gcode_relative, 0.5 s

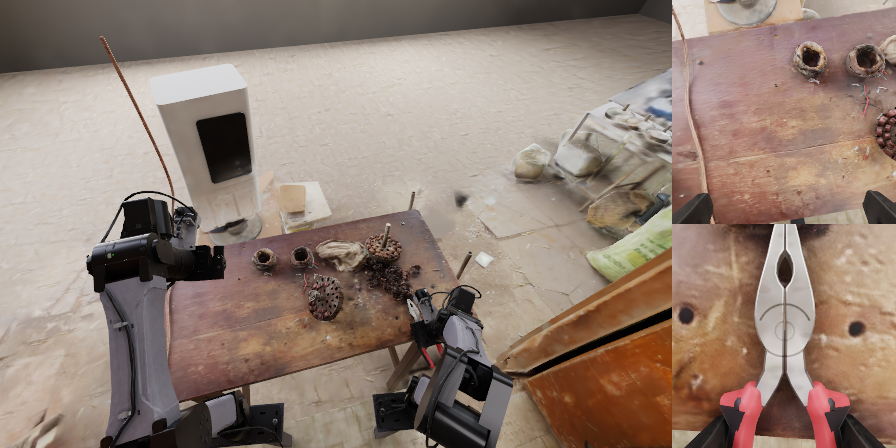R 190 -292 17, 31 8 -95, 20 -98 -2, 65. L 271 261 328, 49 0 -87, 1 -100 0, 92. Camera -84 -15 873, 64 -4 -77, -8 -100 -1

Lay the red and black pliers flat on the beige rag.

T1 G91 G1 X-4.3 Y-1.1 Z24.3 A0.0 B0.0 C0.0 S23.6
